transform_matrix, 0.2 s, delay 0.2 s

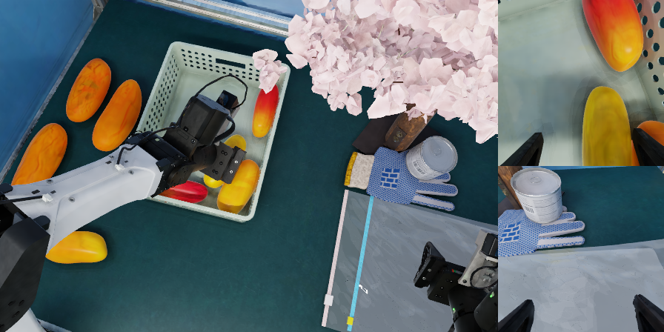R 371 -309 59, 81 1 -59, 1 -100 -1, 92. L 444 162 44, 52 -11 -85, -21 -98 -1, 86. Camera 161 6 762, 35 11 -93, 31 -95 0
right matrix: 0.586 0.005 0.810 0.371 -0.004 -1.000 0.010 -0.309 0.810 -0.009 -0.586 0.059; gripper: 0.092
left matrix: 0.826 -0.214 0.521 0.444 -0.186 -0.977 -0.106 0.162 0.531 -0.010 -0.847 0.044; gripper: 0.086

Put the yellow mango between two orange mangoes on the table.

left matrix: 0.860 -0.227 0.458 0.430 -0.203 -0.974 -0.102 0.167 0.469 -0.005 -0.883 0.019; gripper: 0.045
